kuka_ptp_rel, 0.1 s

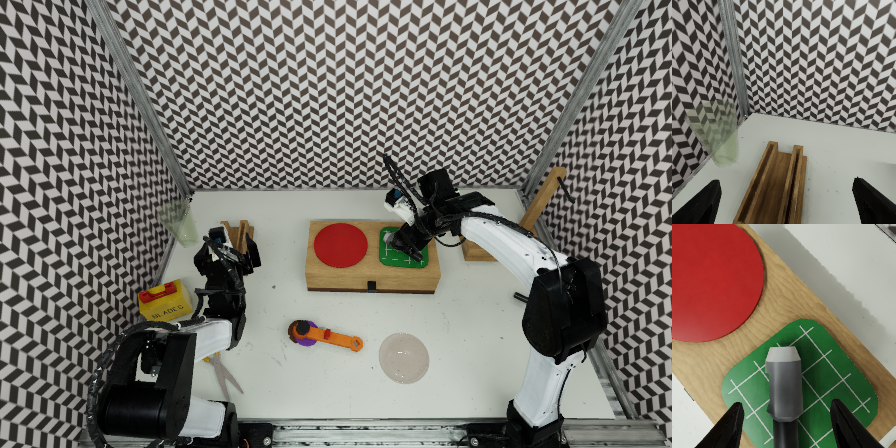R joints 20 108 92 -45 -13 -23, 427 -100 155, 35 38 -85, 74 -68 0, 61. L joints -4 82 23 53 -20 -1, 398 335 180, 96 27 -11, 27 -96 -1, 95. Camera -119 57 879, 63 1 -77, 0 -100 -2

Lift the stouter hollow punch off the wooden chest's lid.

R: PTP_REL {A1 0.13, A2 0.65, A3 -0.28, A4 0.91, A5 0.07, A6 0.11}
R: GRIP(60.2)
